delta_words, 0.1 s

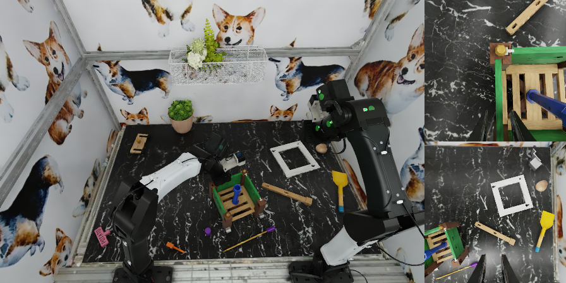R 309 542 471, -2 88 48, 100 0 2, 18. L 48 758 455, 47 86 20, 37 1 -93, 27. Camera 891, -1 76 64, 100 1 0

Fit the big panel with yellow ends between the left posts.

R close 1 L right 2 down 13 tipnear 1 ccw 1 close 1
